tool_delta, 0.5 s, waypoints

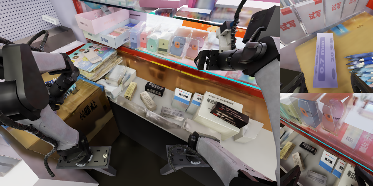R 273 249 380, -1 57 82, 100 0 2, 93. L -418 413 276, -73 57 -36, -44 1 90, 79. Camera 624, 1 76 65, 100 -1 0

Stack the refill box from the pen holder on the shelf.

R472493512503489483500 L493506522499508494501
